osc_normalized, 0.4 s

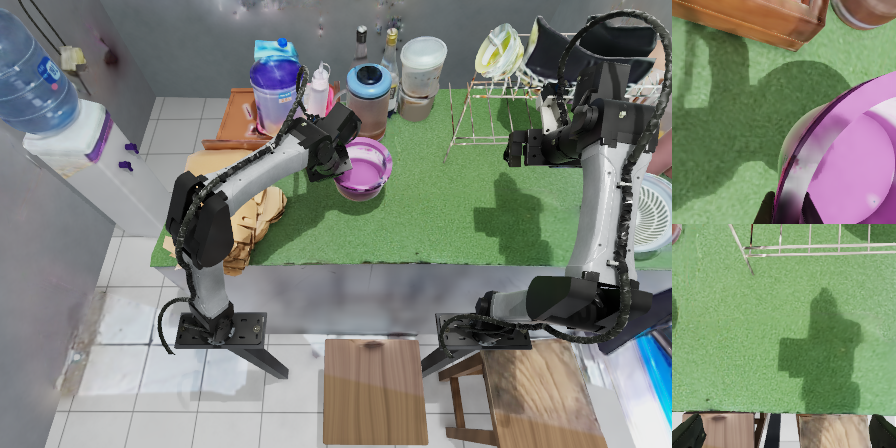R 277 -356 307, 48 0 -88, -1 -100 0, 93. L 357 44 156, 42 -10 -90, 23 -95 21, 15. Camera -187 14 901, 47 2 -88, 1 -100 -2

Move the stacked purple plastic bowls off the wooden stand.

[0.000, 0.000, 0.000, 0.000, 0.000, 0.000, -1.00, 0.043, -0.598, -0.206, 0.006, 0.005, -0.234, 0.82]
